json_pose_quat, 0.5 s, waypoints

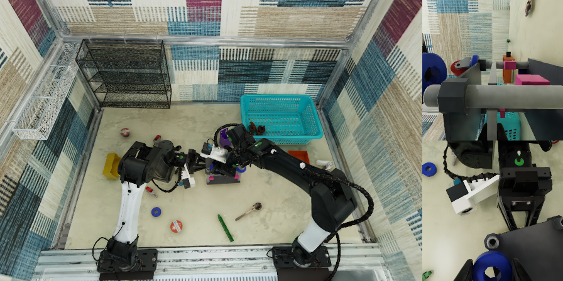R 291 -2 150, 14 62 -77, 98 -22 0, 37. L 342 16 81, -18 -98 0, 1 -1 -100, 6. Camera -168 33 982, 57 -3 -82, -2 -100 1
{"right": {"position": [0.291, -0.002, 0.150], "rotation": [0.209, -0.734, -0.590, -0.265], "gripper": 0.037}, "left": {"position": [0.342, 0.016, 0.081], "rotation": [0.060, -0.068, -0.703, 0.706], "gripper": 0.006}}

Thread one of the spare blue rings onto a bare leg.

{"right": {"position": [0.292, 0.006, 0.151], "rotation": [0.212, -0.731, -0.589, -0.272], "gripper": 0.030}, "left": {"gripper": 0.000}}
